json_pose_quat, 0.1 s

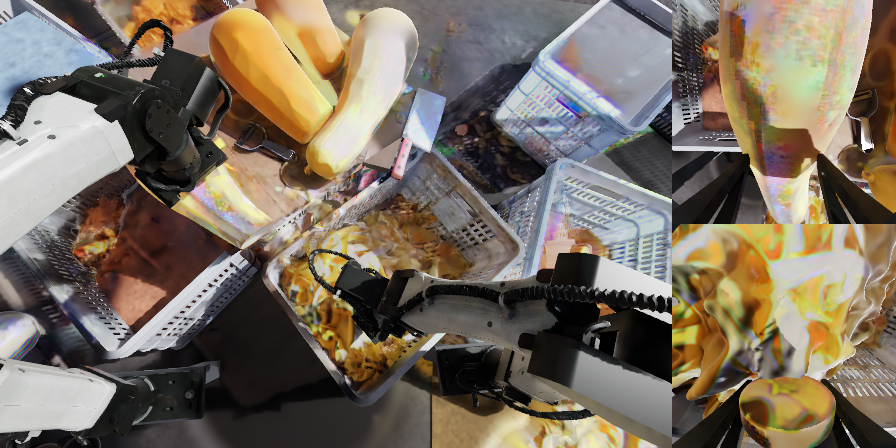R 111 -129 -60, -1 -5 -100, 61 -80 3, 70. L 352 207 128, 25 23 -94, 69 -72 0, 70. Camera 90 -7 611, 31 -6 -95, -7 -100 4
{"right": {"position": [0.111, -0.129, -0.060], "rotation": [0.019, 0.947, 0.319, -0.014], "gripper": 0.070}, "left": {"position": [0.352, 0.207, 0.128], "rotation": [0.062, -0.914, -0.368, -0.159], "gripper": 0.070}}

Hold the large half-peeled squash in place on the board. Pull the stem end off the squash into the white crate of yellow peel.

{"right": {"position": [0.112, -0.128, -0.085], "rotation": [0.013, 0.944, 0.328, -0.029], "gripper": 0.029}, "left": {"position": [0.354, 0.212, 0.117], "rotation": [0.065, -0.913, -0.372, -0.155], "gripper": 0.069}}
